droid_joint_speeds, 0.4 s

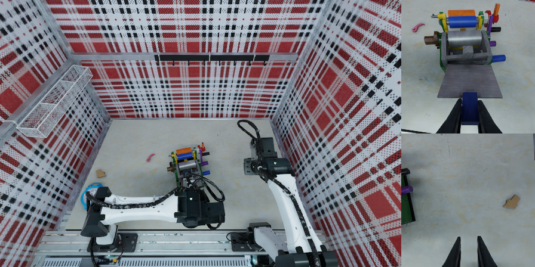R joints 3 61 63 -62 1 2, 256 -296 203, 50 0 -86, 1 -100 0, 19. L joints -86 107 99 -82 -49 -95, 152 -35 201, 74 5 -67, 13 -99 7, 18. Camera -124 -71 879, 65 0 -76, 0 -100 0

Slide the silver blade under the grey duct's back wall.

[0.00, 0.00, 0.00, 0.00, 0.01, 0.01, 0.80, 0.05, -0.03, -0.09, 0.10, -0.03, 0.07, 1.00]
